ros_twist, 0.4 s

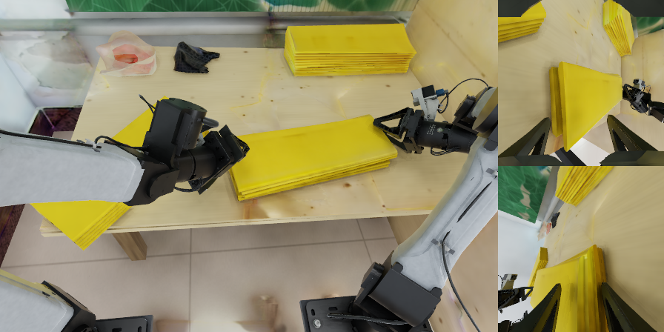R 397 -389 58, 64 64 -43, 11 -63 -77, 56. L 300 -20 88, 53 -58 -62, 11 -67 73, 82. Camera -81 1 569, 60 -9 -80, -10 -99 5

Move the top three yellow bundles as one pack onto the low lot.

right_twist: {linear: {x: 0.010, y: -0.033, z: 0.022}, angular: {x: 0.00, y: 0.00, z: 0.00}}
right_gripper: {position: 0.055}
left_twist: {linear: {x: 0.001, y: 0.006, z: 0.101}, angular: {x: -0.01, y: -0.02, z: -0.01}}
left_gripper: {position: 0.092}
